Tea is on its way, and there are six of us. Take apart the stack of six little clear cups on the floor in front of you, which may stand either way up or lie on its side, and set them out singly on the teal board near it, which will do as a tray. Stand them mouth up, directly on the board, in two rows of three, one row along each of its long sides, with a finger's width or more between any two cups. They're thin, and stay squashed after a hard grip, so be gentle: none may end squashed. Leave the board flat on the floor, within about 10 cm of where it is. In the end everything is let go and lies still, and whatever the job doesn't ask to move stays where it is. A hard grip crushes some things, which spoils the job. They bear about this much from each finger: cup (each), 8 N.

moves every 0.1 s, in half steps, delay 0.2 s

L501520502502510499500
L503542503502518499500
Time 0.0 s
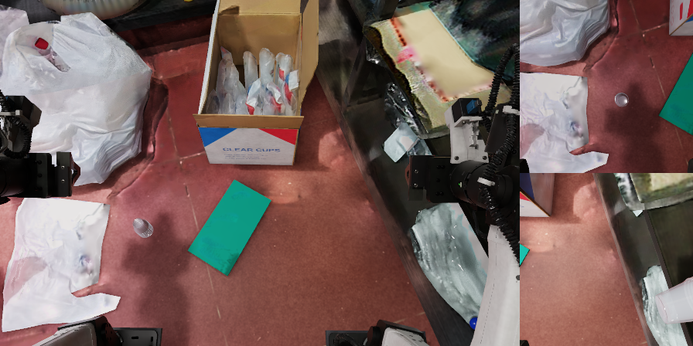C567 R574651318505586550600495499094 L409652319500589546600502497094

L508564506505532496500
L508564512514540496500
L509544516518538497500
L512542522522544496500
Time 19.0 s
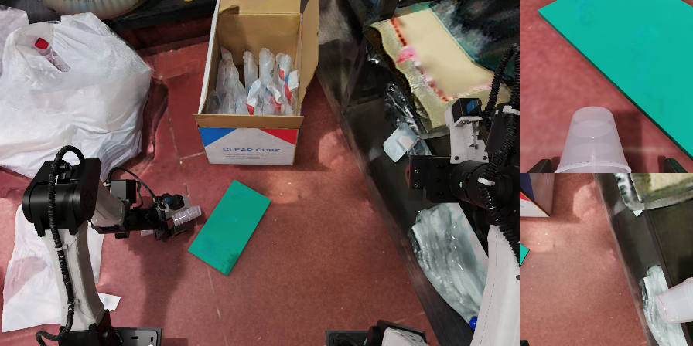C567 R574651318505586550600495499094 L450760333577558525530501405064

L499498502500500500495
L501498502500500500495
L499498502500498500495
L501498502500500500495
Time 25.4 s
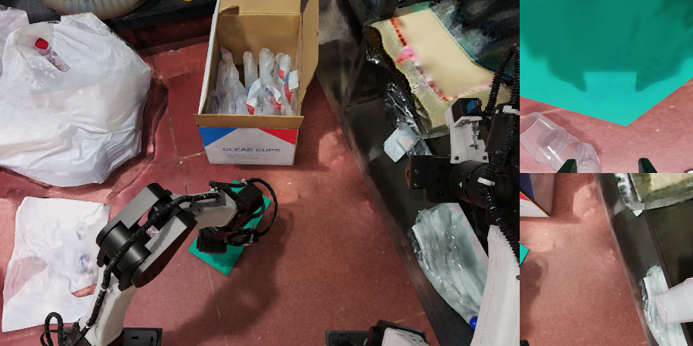C567 R574651318505586550600495499094 L462749314461592502496501400037

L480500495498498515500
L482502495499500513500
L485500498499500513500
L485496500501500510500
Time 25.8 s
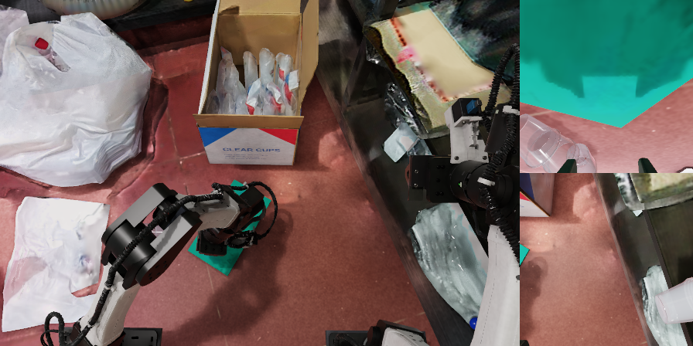C567 R574651318505586550600495499094 L461750313459591501497500400037

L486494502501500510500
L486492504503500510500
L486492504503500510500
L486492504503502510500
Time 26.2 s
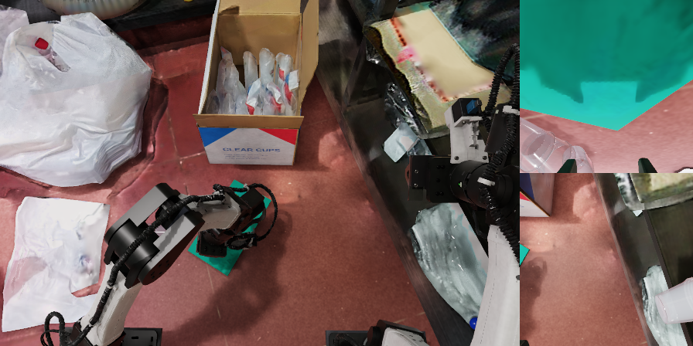C567 R574651318505586550600495499094 L461751312459591500497499400037

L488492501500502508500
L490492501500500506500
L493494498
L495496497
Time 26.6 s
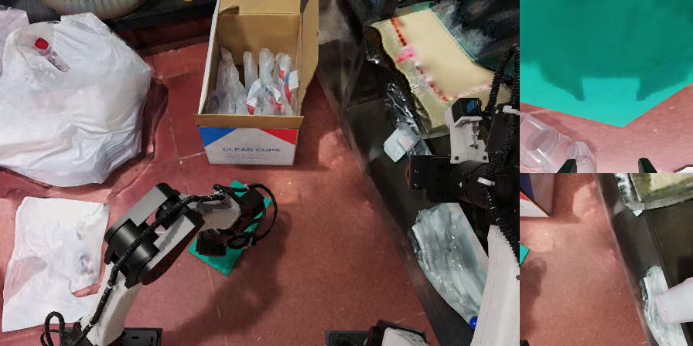C567 R574651318505586550600495499094 L460751313457590502497501400037

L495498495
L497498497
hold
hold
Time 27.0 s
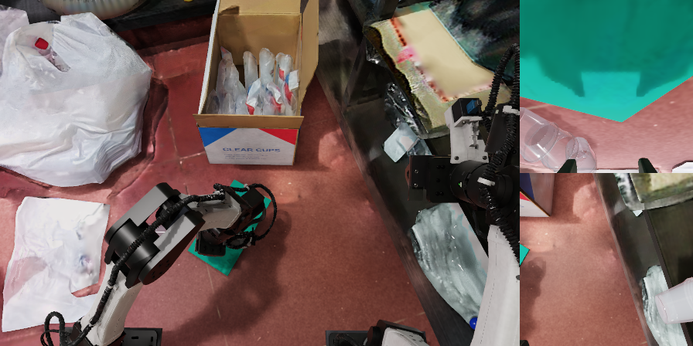C567 R574651318505586550600495499094 L459750313455589502497500400037

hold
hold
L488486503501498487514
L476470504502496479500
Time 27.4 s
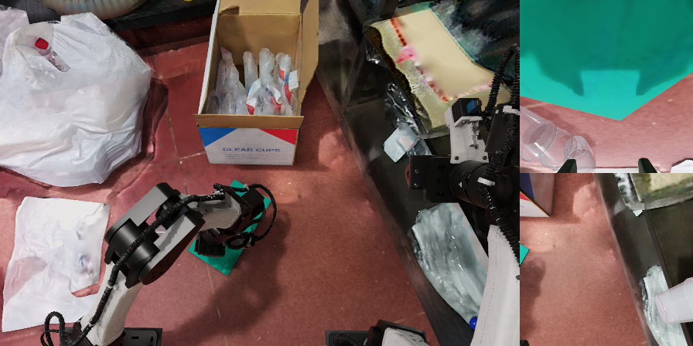C567 R574651318505586550600495499094 L459750313455589501497500400037

L458452505504494462500
L456434520508490446495
L457438532514492436504
L460450536515496434500
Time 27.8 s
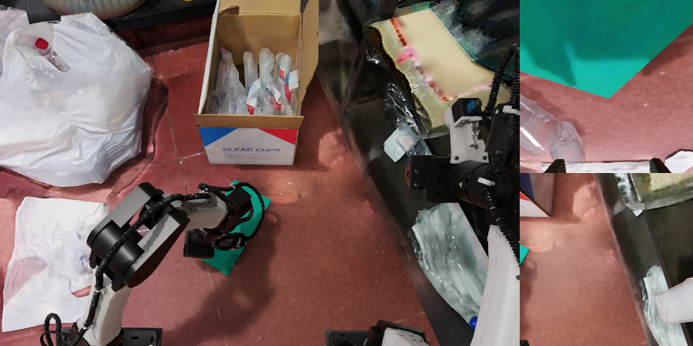C567 R574651318505586550600495499094 L450744311461592498503499400048

L482476526513502449500
L481486528513504449505
L473490532516504444505
L479488529516504452500
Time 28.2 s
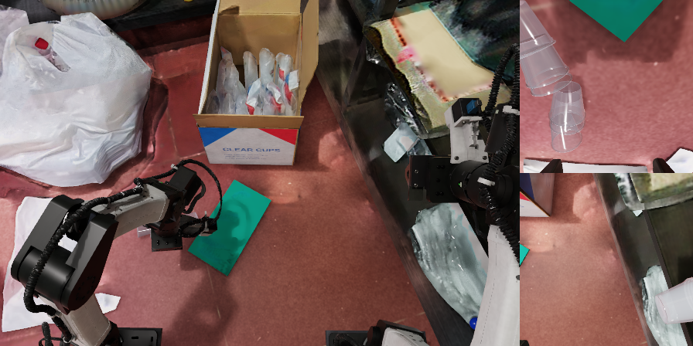C567 R574651318505586550600495499094 L440739313482598498511500401056

L471484537519504449507
L472486543522506444507
L480488534520506453500
L469486538524504452508
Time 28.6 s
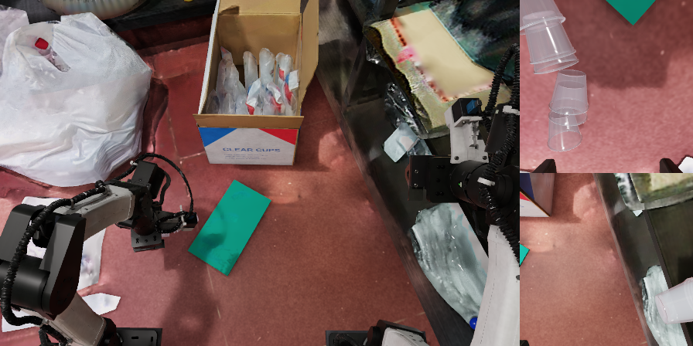C567 R574651318505586550600495499094 L432738314499600497516497401063

L471482539528508449508
L476484535525506454500
L472484535526506458507
L483486536524508460507
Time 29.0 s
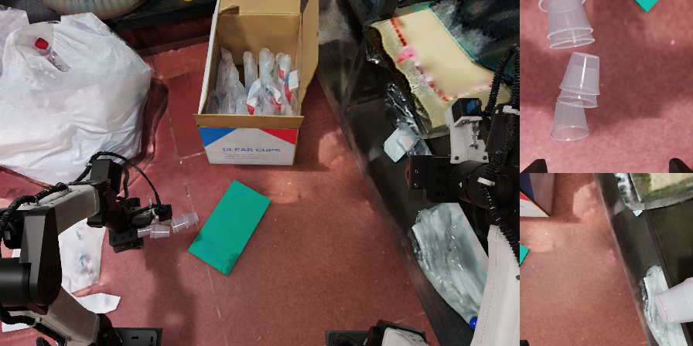C567 R574651318505586550600495499094 L420738316521598501524496403072

L481488536522508461500
L478486535522504465500
L488484526518506468505
L495484520515506471505
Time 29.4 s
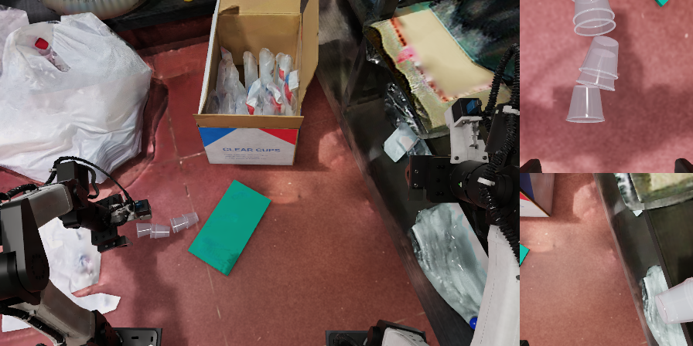C567 R574651318505586550600495499094 L415738319534594507524498403079

L498484517514506474500
L498486517512504476500
L498486515513504478500
L495486514513502478500
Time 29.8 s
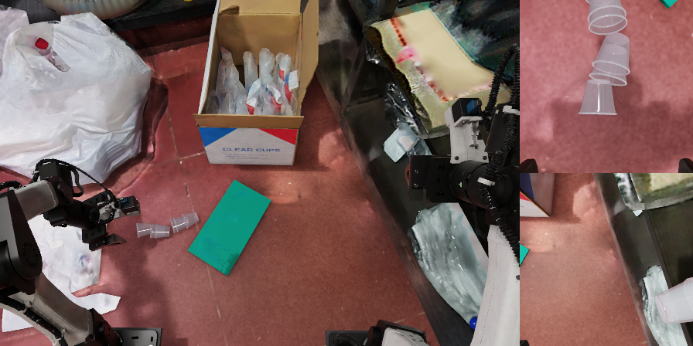C567 R574651318505586550600495499094 L412738320542590508523498403084

L497486513513502480500
L503486512512502482500
L509486512511502487500
L511486511511502489500
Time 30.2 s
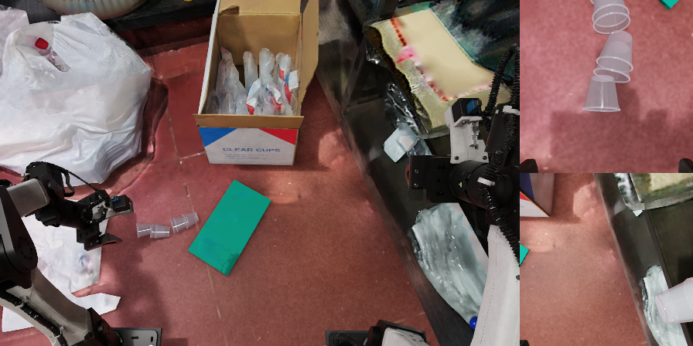C567 R574651318505586550600495499094 L410738320546588509524497403084

L509488512511502489500
L509488512511502489500
L507490511510500491500
L505492509507500494500
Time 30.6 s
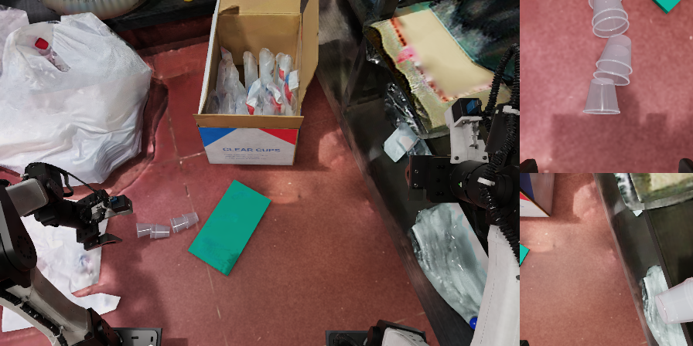C567 R574651318505586550600495499094 L411737321549587510523498403084

L502494508
L500496506
L499498504
hold
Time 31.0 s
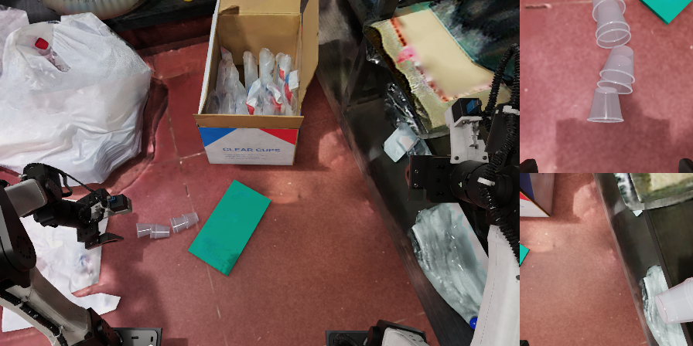C567 R574651318505586550600495499094 L412736321551585512522500403084

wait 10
L503518503502500493495
L507538504505500486495
L516566506507500473495
L521582509511502466495
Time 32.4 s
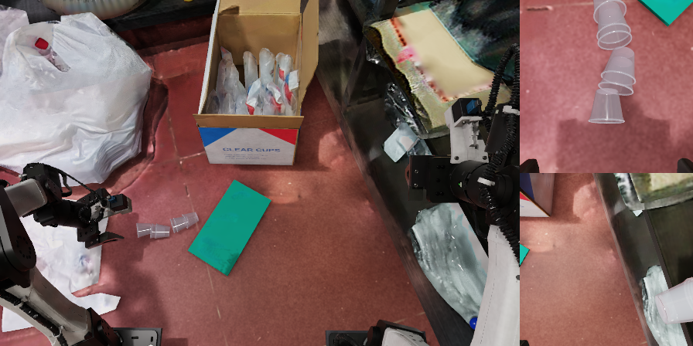C567 R574651318505586550600495499094 L412737322553584512523500403079

L520566511514502469495
L519554518518502474495
L516542522520502476495
L517542518517502477495
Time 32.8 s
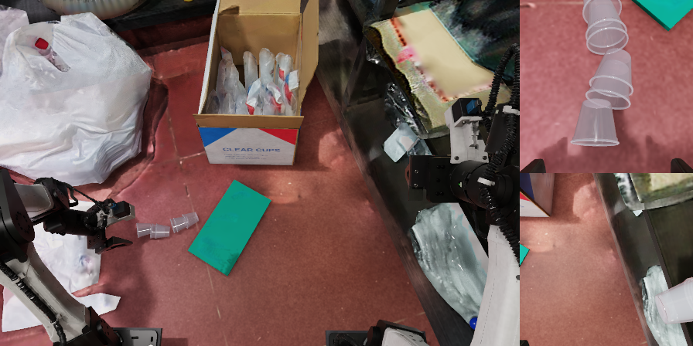C567 R574651318505586550600495499094 L414749321564576512523496403073

L517540510515502477495
L514528507512502482495
L512522505511502487495
L511520503508500492495
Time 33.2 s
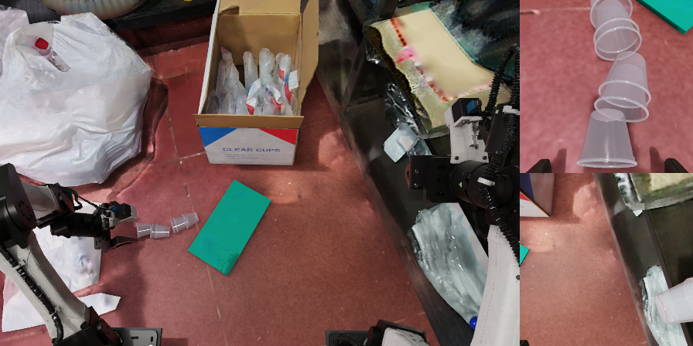C567 R574651318505586550600495499094 L416755323571569515523498403065

L513522501506500492495
L514524498504500493495
L514526496502500493495
L514526496502500493500
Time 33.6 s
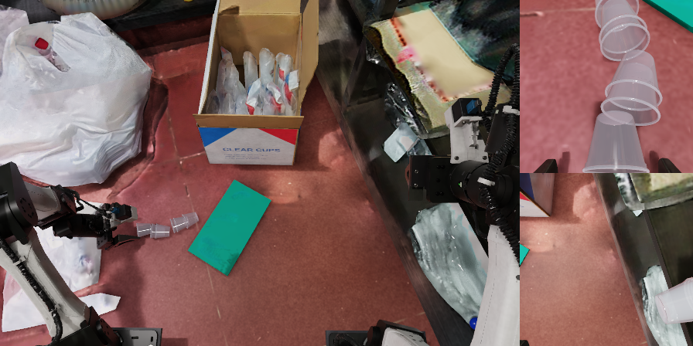C567 R574651318505586550600495499094 L416758324572567517523501403058

L512520499502500493495
L512514497502500493495
L514508496502502493495
L513506494500502494495
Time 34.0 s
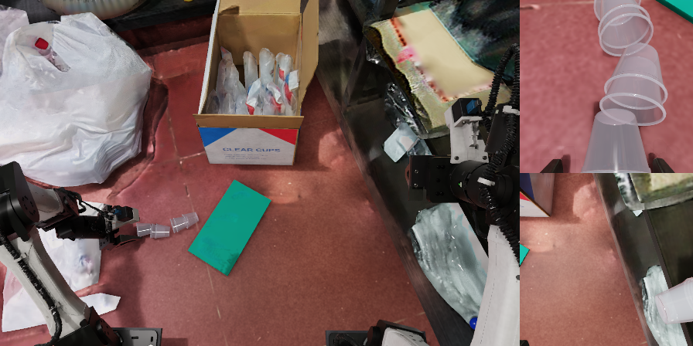C567 R574651318505586550600495499094 L417760324572567518523501403051

L513506494500502494495
L512508492500500494495
L512506491501500496495
L509504494501500498495
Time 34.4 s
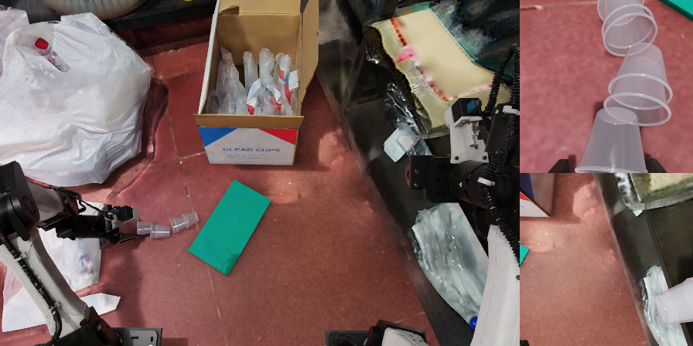C567 R574651318505586550600495499094 L417760324573566518523501403044

L507502494499502498495
L506502490498500499495
L504502491498500499495
L504500491
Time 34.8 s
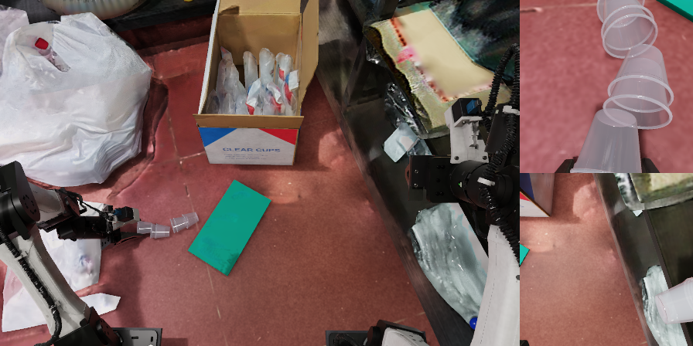C567 R574651318505586550600495499094 L417761324574565519523502403037

L501500496
hold
hold
hold
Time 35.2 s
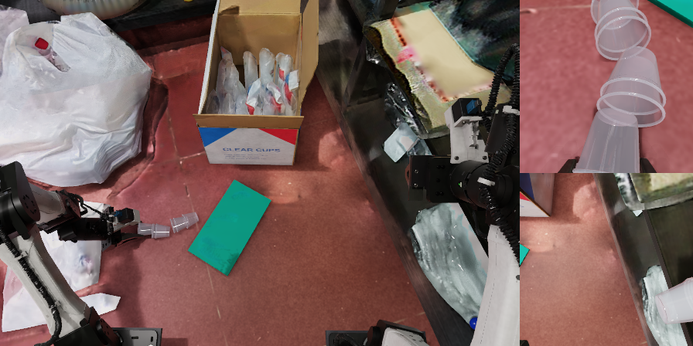C567 R574651318505586550600495499094 L418761323574565518523501403036

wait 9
L498496499496500516500
L496490499492500531500
L488484501490500546500
L479478514492500556500
L468478525496498561500
L465482522494496562500
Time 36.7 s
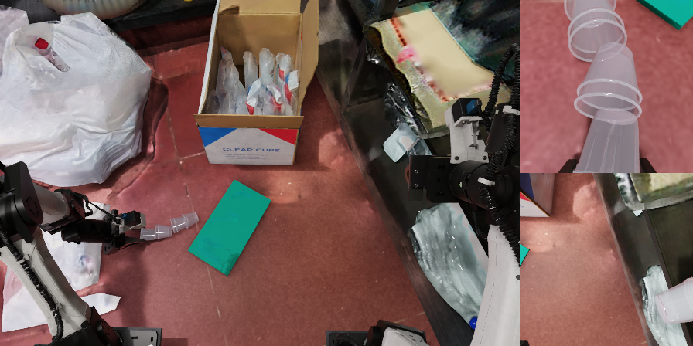C567 R574651318505586550600495499094 L420759320565575512520498402036

L467484517492494562500
L467482515492492562500
L475474515493492560500
L479464516497490559500
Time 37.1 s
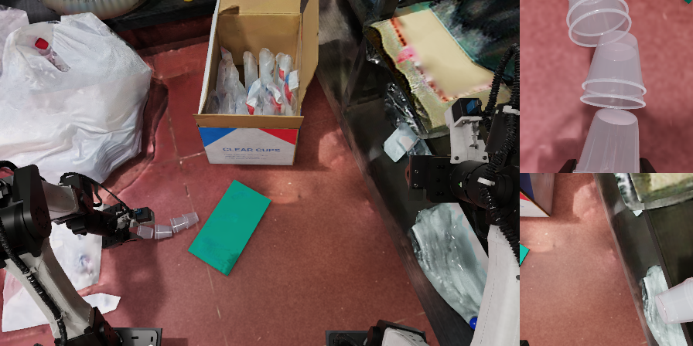C567 R574651318505586550600495499094 L418756320543590505517498402036

L505448511500490560500
L530434502500488560500
L548438493502488560500
L553450488501484558500
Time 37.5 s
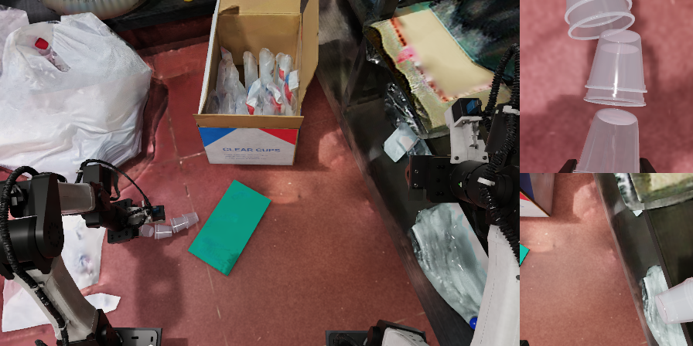C567 R574651318505586550600495499094 L421752321522598504515500401036

L531468483500480548500
L529480484500478548500
L537484492505478548500
L534484503510482543500
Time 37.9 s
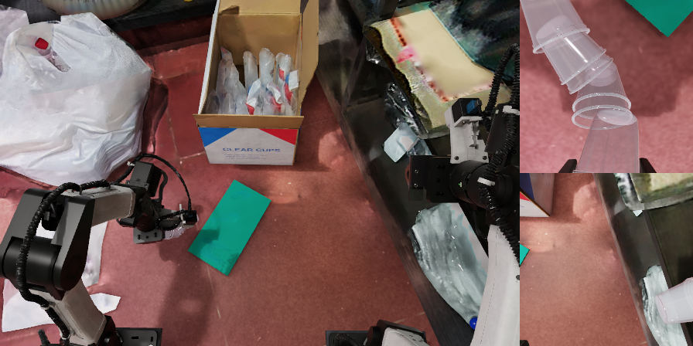C567 R574651318505586550600495499094 L434746317497600501513501401036

L547490506510484543500
L546494500509482547500
L538494502510484543500
L547492498510486545500
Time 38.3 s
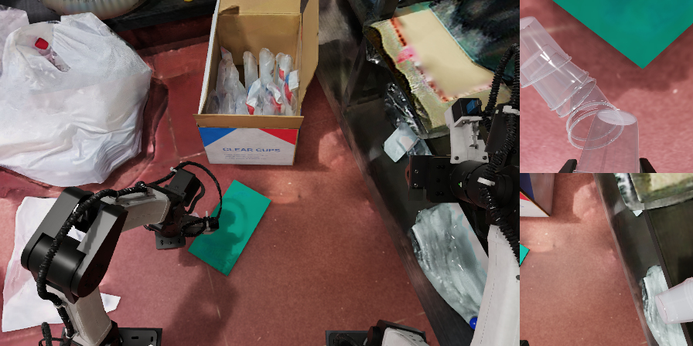C567 R574651318505586550600495499094 L444746315478598501514504401036

L540490493510486545500
L539490498510486543500
L528498495508488537500
L512502497508488531500
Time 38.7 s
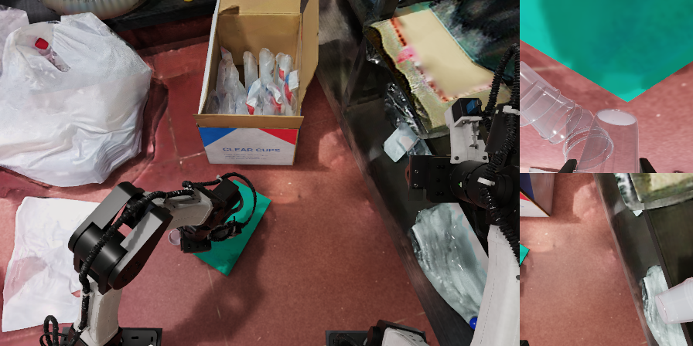C567 R574651318505586550600495499094 L455748313462593502513507401036

L502506499507490527500
L501506504508494523500
L504502507509496518500
L501500510510498514500
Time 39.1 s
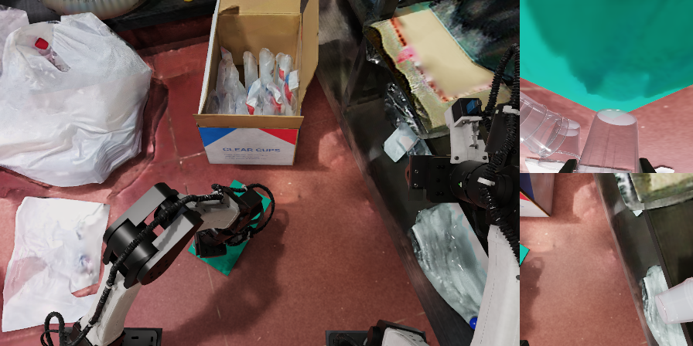C567 R574651318505586550600495499094 L459751311453588499516508402036

L497502511509498512500
L495504512509500512500
L495508514509500510500
L498506515510500508500
